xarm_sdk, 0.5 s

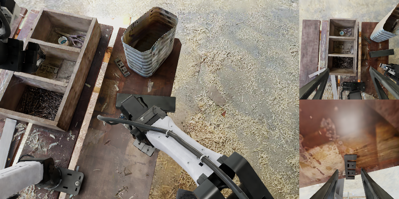R 178 -26 17, -1 -1 -100, 93 -37 -1, 50. L 271 309 303, 47 2 -88, 3 -100 0, 92. Camera 64 -46 788, 31 7 -95, 22 -98 0
right.set_servo_cartesian([177.6, -25.6, 17.4, -179.7, 0.5, 68.5])
right.set_gripper_position(460)
left.set_servo_cartesian([271.0, 309.0, 302.8, -179.8, -28.2, 1.3])
left.set_gripper_position(850)

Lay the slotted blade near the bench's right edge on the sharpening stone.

right.set_servo_cartesian([177.3, -26.5, 8.4, -179.6, 0.7, 68.3])
right.set_gripper_position(458)
